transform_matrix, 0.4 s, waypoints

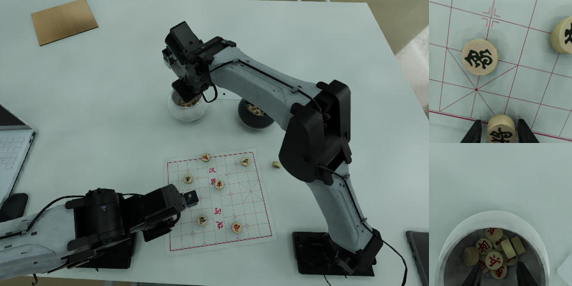R 440 98 90, 35 35 -87, 69 -73 -1, 36. L 75 132 16, 9 -19 -98, -92 -38 -1, 37. Camera 58 -3 561, 40 1 -92, 2 -100 -1
right matrix: 0.632 0.689 0.355 0.440 0.594 -0.725 0.349 0.098 0.497 -0.010 -0.867 0.090; gripper: 0.036
left matrix: 0.371 -0.925 0.086 0.075 -0.905 -0.381 -0.188 0.132 0.207 -0.008 -0.978 0.016; gripper: 0.037

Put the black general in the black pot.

right matrix: 0.707 0.572 0.415 0.413 0.471 -0.820 0.325 0.052 0.527 -0.034 -0.849 0.143
left matrix: 0.374 -0.924 0.071 0.075 -0.909 -0.381 -0.166 0.132 0.180 -0.003 -0.984 0.019; gripper: 0.014
